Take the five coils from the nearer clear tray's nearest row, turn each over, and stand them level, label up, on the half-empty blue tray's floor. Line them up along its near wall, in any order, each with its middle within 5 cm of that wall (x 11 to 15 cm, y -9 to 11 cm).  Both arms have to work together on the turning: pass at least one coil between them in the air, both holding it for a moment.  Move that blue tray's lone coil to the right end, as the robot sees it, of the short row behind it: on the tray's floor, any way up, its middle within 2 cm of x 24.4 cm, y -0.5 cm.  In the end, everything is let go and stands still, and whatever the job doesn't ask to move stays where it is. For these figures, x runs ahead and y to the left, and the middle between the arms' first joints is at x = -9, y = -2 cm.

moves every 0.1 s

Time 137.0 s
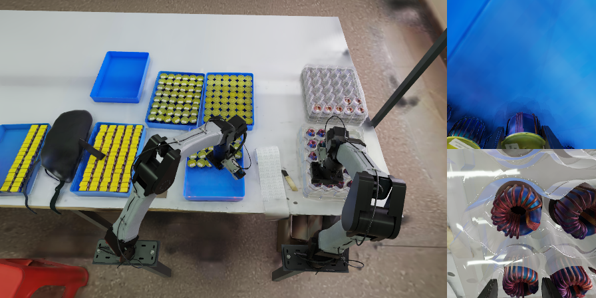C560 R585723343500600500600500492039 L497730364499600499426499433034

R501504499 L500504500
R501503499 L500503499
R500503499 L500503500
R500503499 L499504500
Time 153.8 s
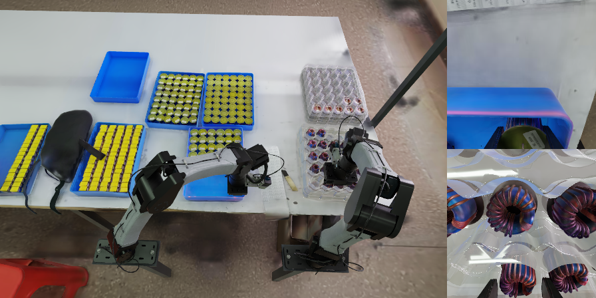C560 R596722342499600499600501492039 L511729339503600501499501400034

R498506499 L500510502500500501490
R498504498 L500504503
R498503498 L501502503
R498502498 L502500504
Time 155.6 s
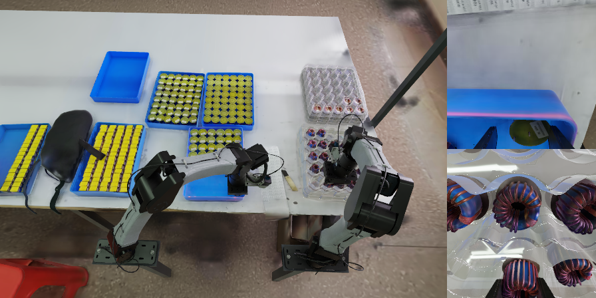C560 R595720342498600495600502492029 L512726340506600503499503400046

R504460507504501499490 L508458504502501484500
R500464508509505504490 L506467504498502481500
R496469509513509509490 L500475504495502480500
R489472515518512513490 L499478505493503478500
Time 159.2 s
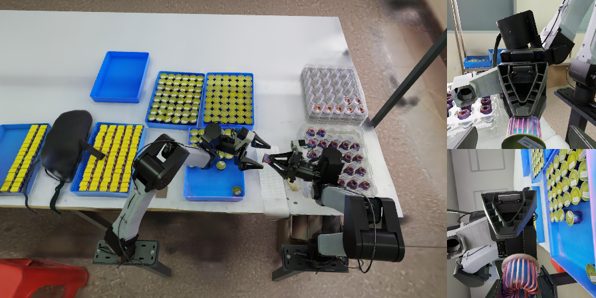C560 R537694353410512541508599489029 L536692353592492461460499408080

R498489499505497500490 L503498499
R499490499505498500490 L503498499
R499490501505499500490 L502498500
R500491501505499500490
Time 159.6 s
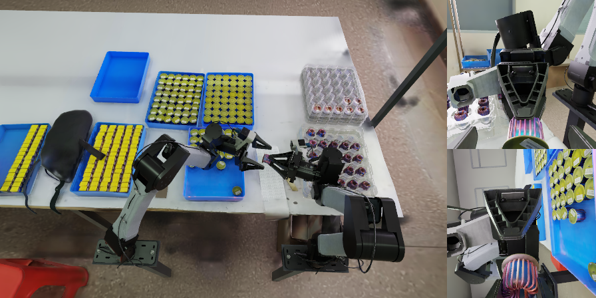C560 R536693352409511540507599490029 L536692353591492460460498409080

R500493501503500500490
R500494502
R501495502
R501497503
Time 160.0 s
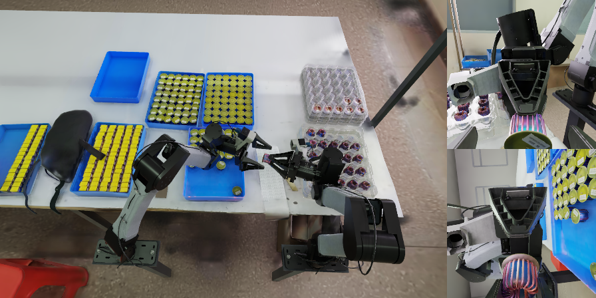C560 R536692352409510539507599492029 L536692353591492460460498408080

R501498503
R501498502
R501499502
hold
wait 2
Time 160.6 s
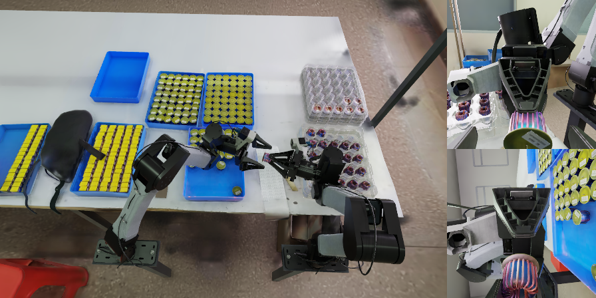C560 R536691352409509540507599493029 L537692353592492461460498408080

L499500499501500500472
L498500497501500500472
L498500497501500499460
L498500497501500499473
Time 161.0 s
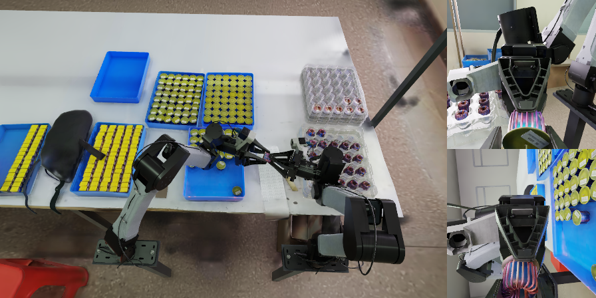C560 R536691353409510540507599493029 L537692353591492460460497408036

L498500498501500500488
L498500499500499500492
L498500498500499499492
L498500498500499500492
L498501499
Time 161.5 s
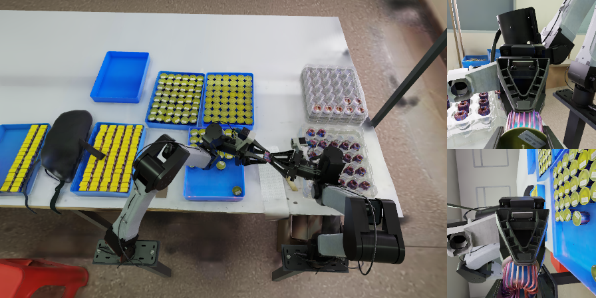C560 R536691353409510540507599493029 L537692353591492460460498408034

L498501499
R500501500500500500526 L498501499
R500501500500500500526 L498500499
R500501500500500500516 L499498499
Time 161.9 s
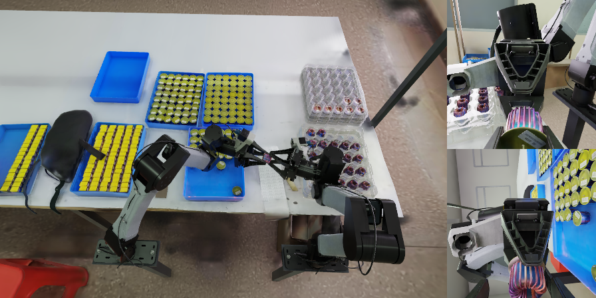C560 R536691353409509540507600493054 L536693352592492461461496408034

L500495500
L500495500
L500495500
R505501497499500499500 L500495500
R511501495 L500495500
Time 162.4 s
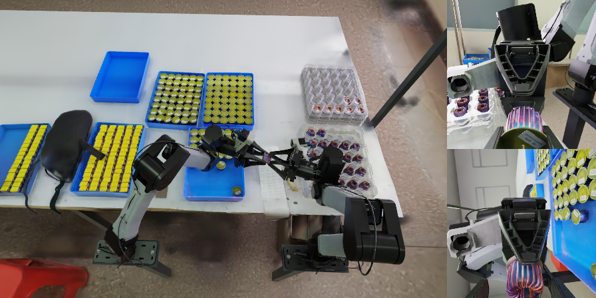C560 R537692352409511540507599490054 L536693352592492461461496408034

R515498493502500495500 L499496500502500501490
R518494493506500491500 L499496500502500503490
R519492493511499487500 L496496498505499507490
R521490496515499484500 L494498497507498510490
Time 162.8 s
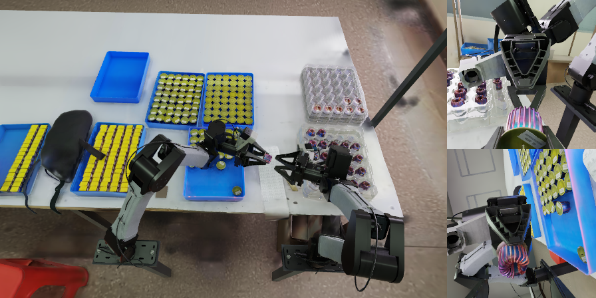C560 R542694349411521540512597477054 L536694352593501462462487408034

R525493497517498482500 L489499496512497511490
R529495498517498479500 L487500496516497510490
R535500499517498475500 L485504496518497511490
R539506501514497471500 L484507497519498513490
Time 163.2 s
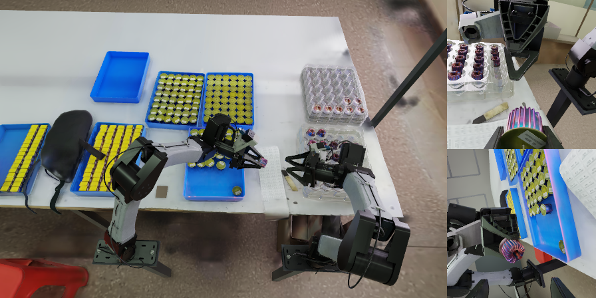C560 R552693347415534541526594477054 L531696349591523465469481407034

R541511501511496468484 L484507499519498515490
R542513501508496467484 L486503502520498514490
R543515499504495468492 L489497504520498513490
R544517497499495470500 L489497503518498515490
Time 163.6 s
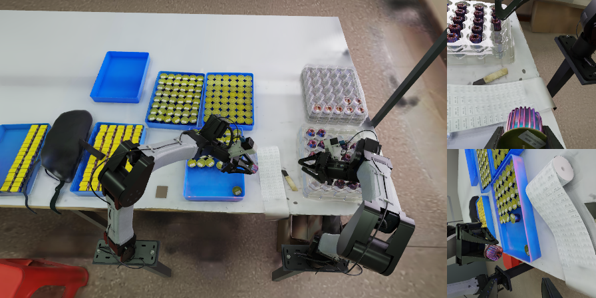C560 R564695347428555541552583480039 L523701346583548472477484404034

R544518495496495471500 L489499501515498517490
R544517494494495471500 L489502501514498518490
R544516493491494472500 L489503502513497518490
R545516492489494473500 L488503502512497519490
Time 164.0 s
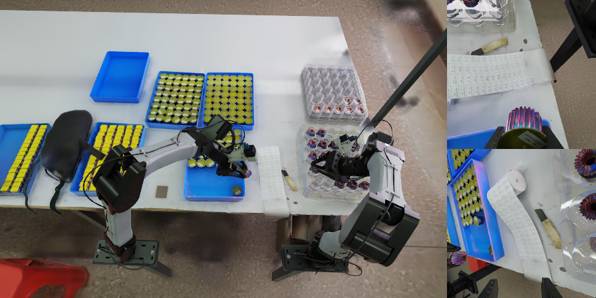C560 R577698347444576535574564479039 L517704344569569479482488402034

R545517491488493474500 L487502502511496519490
R545516489487493474500 L487502502511496519490
R544515489487492475500 L487502502511495520490
R544515488486491475500 L487503502510495521490
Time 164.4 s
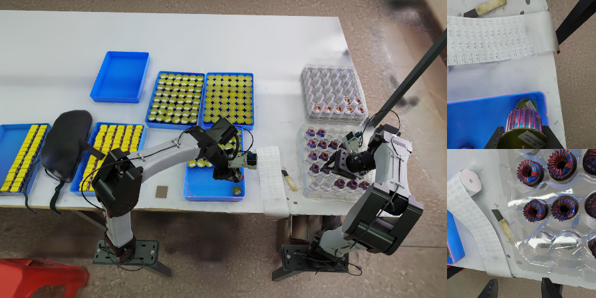C560 R590702346464590523589541479039 L511707341550586486487492401034

R543515488485490476500 L486503502510494521490
R542514487484490477500 L486504503509493521490
R536517487484489477500 L486507502508492521490
R531520488485488477500 L487509503508492521490
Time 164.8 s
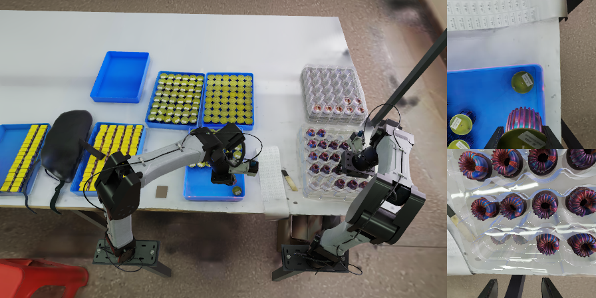C560 R602706344485598509597516483039 L505707339528596496491498400034

R522525489487489482500 L489518503508492522490
R513529492490491487500 L492525505507491523490
R505527488490494494500 L495526505504492518490
R499526486491496498500 L498527506503493512490
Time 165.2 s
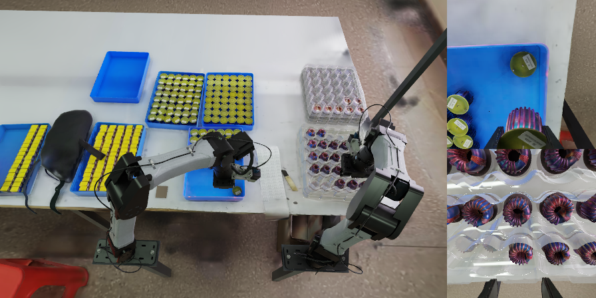C560 R607711345499600504599501489039 L502711339509600503495504400034

R498522489493497500500 L500525506502495507490
R496521489494497501500 L501525504500496505490
R495519490494497501500 L500526500498497505490
R494517490494497501500 L498528498497497506490
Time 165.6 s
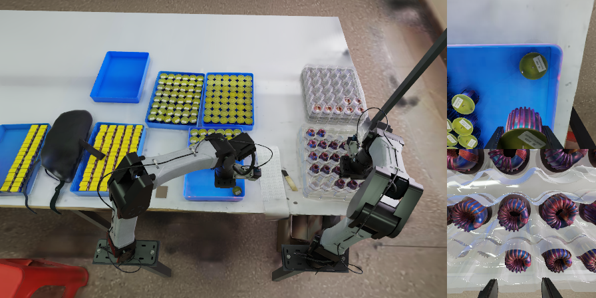C560 R607714345500600503599500489039 L502712341508599507497508400034

R494515490494497501500 L497529497497497506490
R494515490494498502500 L497530496496497505490
R495515490495498502500 L497530496496498505490
R495514490495498502500 L497529496496498505490
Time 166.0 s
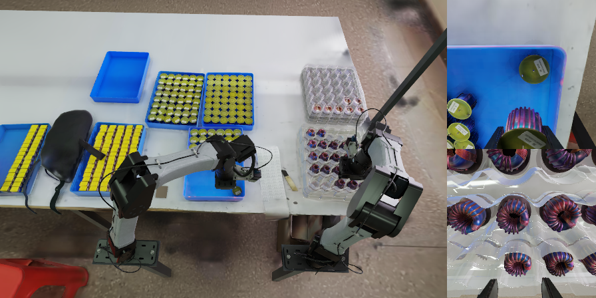C560 R607715345500600503599500489039 L502715341508599508497508400034

R495512490495498502500 L496528496496498505490
R495511490495498501500 L496525495496498505490
R495511490495498501500 L496523496496498505490
R495511490495498502500 L497521496496498505490
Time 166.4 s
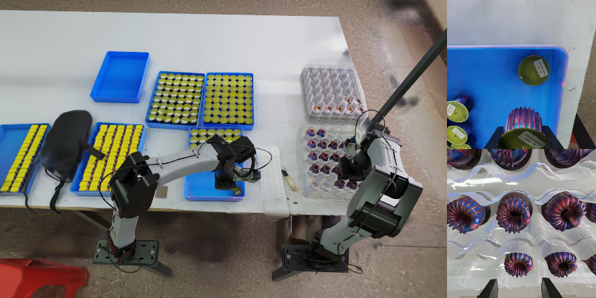C560 R607716344500600502599501490039 L502717341507599507497508400034

R496508493496498501500 L497521496496498505490
R497505495497498501500 L497521496497498505490
R498503497 L497521496497498505490
R499501498 L497517497497498504490
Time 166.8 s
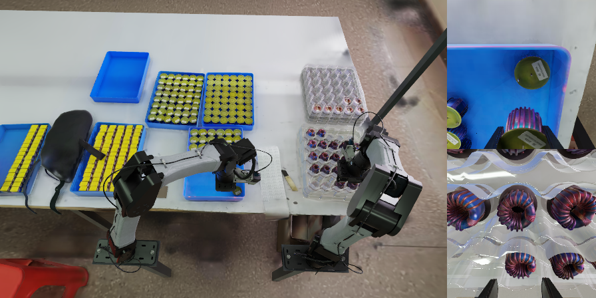C560 R606718342499600499600501491039 L502720340504600505498505400034

L498510498498498502490
L500503499
hold
hold
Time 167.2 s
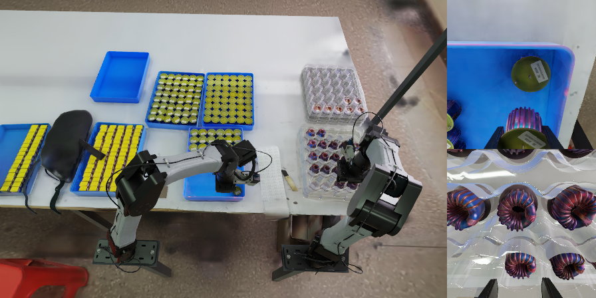C560 R606718342499600499600501492039 L501722340503600504499504400034

R500505500 L499509501499500502490
R501510500 L498518502498501503490
R501513499 L498523502498501504490
R502513501 L497522501498501504490
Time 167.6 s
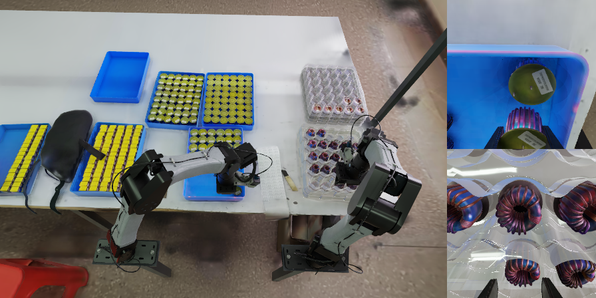C560 R606721341498600497600502492039 L501727340500600503499503400034

R502509502 L497516501498501503490
R502506502 L498510501
R502503501 L498505502
R502502501 L498502502
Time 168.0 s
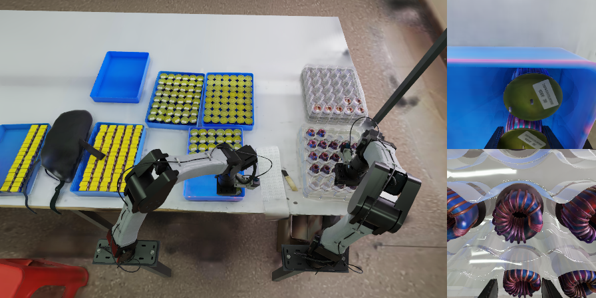C560 R606723342498600498600501492039 L501730339498600502499502400034

R501502501 L498501502
R501502501 L498501501
R501501501 L498501501
L499501501
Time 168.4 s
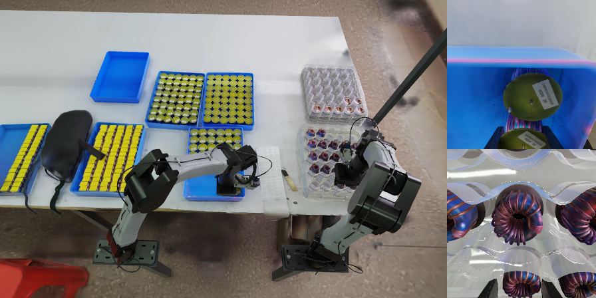C560 R606723342498600498600501492039 L501731339498600501499501400034

R501500500500501500481 L499501501500501501514
R501500500500501500481 L500501501500501501514
R501500500500501500490 L500500501500500500509
R501500500500501500490
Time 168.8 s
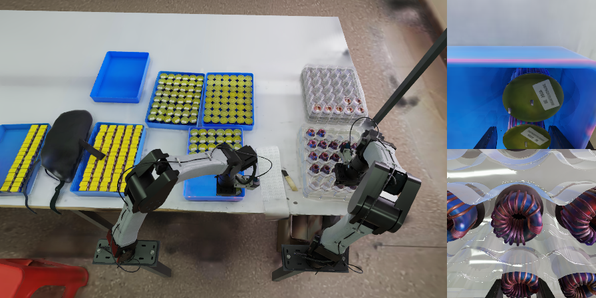C560 R606723342499600498600501492030 L501731339498600502499502400046

R501500500500501500490
hold
R502495502 L503490501501500498500
R503489504 L505479503503500495500
R503480505 L507468504505500492500
R504472506 L510456505506500489500
R504464508503501499490 L510453505505500485500
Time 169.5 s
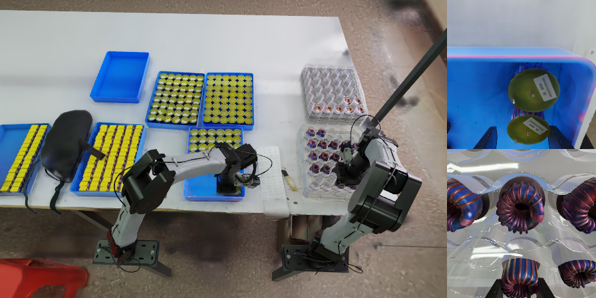C560 R606720341496600494600503492030 L502727340502600504498504400046

R505459510505501498490 L509458505502501483500
R501462512510504503490 L509467504498501480500
R495467513514508508490 L507475504495501478500
R482471513517511514490 L508477503493502475500
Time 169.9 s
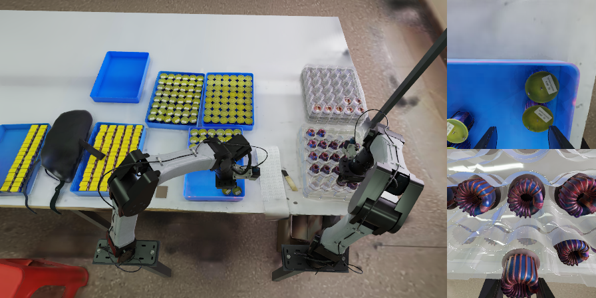C560 R604714341491600496599509489030 L505720343521598504499504400046

R472471515519512517490 L511474502492503474500
R462471516519512520490 L513471501492505473500
R455475512518511522490 L515471500492505472500
R450477510516511525490 L515470499492506472534
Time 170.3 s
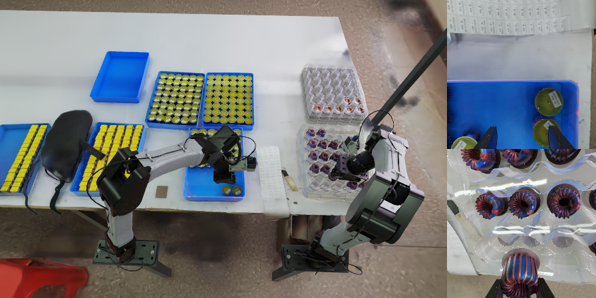C560 R595709343473596511594528480030 L509716347545589498498499400055

R449477511516510525490 L514470498492506472534
R448475515518509526490 L515469498493507472516
R446474514517507527490 L514468498493507472500
R444473513516506528490 L514467498493508472500
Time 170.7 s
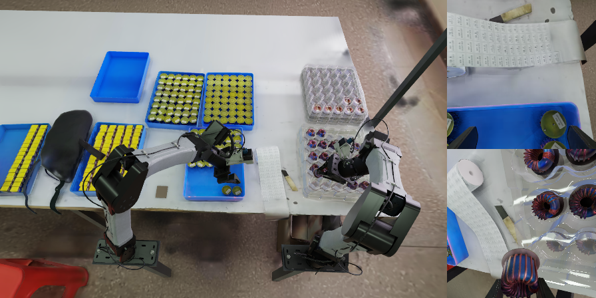C560 R581707346454585526583551477030 L514712350566574492493496400080

R444472512516504528490 L513467498492508472500
R459474509512503522490 L508473495494507480500
R459473507510502523490 L507477494492507481500
R457474509511502524490 L509479496492507479500
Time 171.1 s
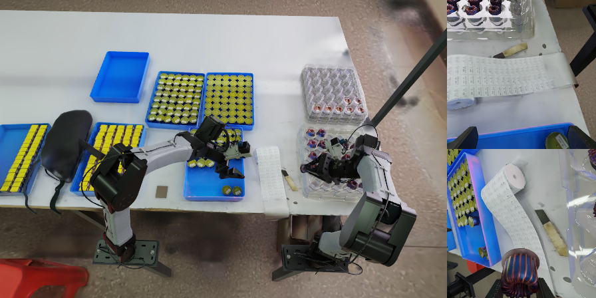C560 R569704348440571536570569480030 L519705352581557487486498401080

R463476505509501520490 L505484497493505484500
R460474503508501522490 L503490495489506486500
R457473505509500524490 L507489497490507483500
R463476501506499521490 L504491497490506487500
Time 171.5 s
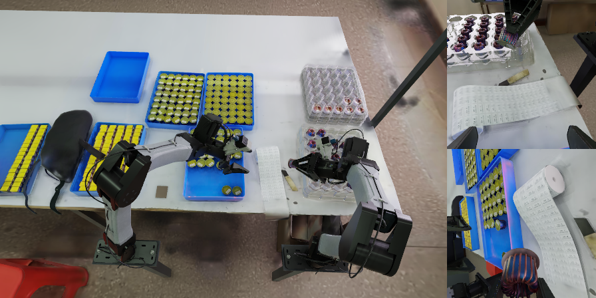C560 R559701351430557542557581487030 L522700354590540482480500402080

R461475498503498524490 L507492494488507487500
R461474500504498525490 L512488494489507485500
R465475497502497522490 L509491493489506488500
R467477493498497522490 L510494489487507491500
